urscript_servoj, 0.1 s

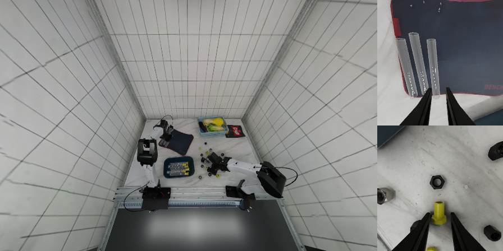R joints 53 80 34 -26 -4 -12, 169 -100 14, 16 28 -95, 87 -49 0, 37. L joints -4 114 86 -49 6 20, 422 261 66, 22 -11 -97, -42 -91 1, 24. Camera -126 69 923, 64 0 -76, -1 -100 0
servoj([0.9317, 1.3920, 0.5990, -0.4605, -0.0714, -0.2134]) # right
rq_move(151) # right
servoj([-0.0613, 1.9836, 1.5010, -0.8623, 0.0981, 0.3567]) # left
rq_move(189) # left

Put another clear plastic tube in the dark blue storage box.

rq_move(153) # right
servoj([-0.0557, 2.0139, 1.5304, -0.8198, 0.0776, 0.3201]) # left
rq_move(190) # left
